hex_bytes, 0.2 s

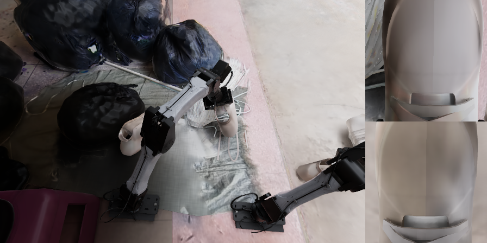R 670 776 254, -2 100 -2, -8 -2 -100, 74. L 177 683 512, 42 89 19, 90 -43 2, 75. Camera 844, 1 85 53, 100 -1 0

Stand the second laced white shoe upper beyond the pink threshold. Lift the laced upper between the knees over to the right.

8028057FB800800800000800800800800800800778
